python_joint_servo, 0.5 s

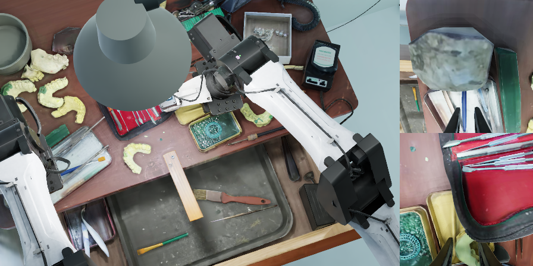R joints 20 150 139 -66 -11 -69, 510 -11 22, 13 26 -96, 99 -3 13, 33. L joints 10 134 115 -67 -3 -84, 459 322 36, 4 6 -100, 100 7 5, 19. Camera 189 109 1065, 24 -8 -97, -32 -95 0
right.servo_j([0.342, 2.627, 2.427, -1.154, -0.193, -1.200])
right.gripper.move(0.033)
left.servo_j([0.174, 2.341, 2.002, -1.178, -0.049, -1.465])
left.gripper.move(0.019)

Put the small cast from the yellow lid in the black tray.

left.servo_j([0.174, 2.398, 2.014, -1.178, -0.046, -1.466])
